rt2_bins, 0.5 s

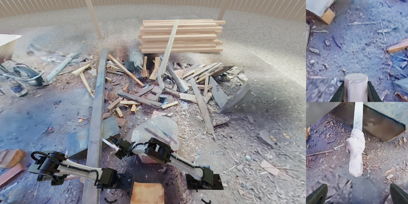R 236 312 157, 24 57 -78, 88 -46 -7, 93. L 18 746 151, -19 65 -74, 97 26 -2, 30. Camera -107 22 1157, 66 2 -75, 1 -100 -2

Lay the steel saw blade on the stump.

0 132 139 117 129 130 127 93 132 111 122 127 128 130 255
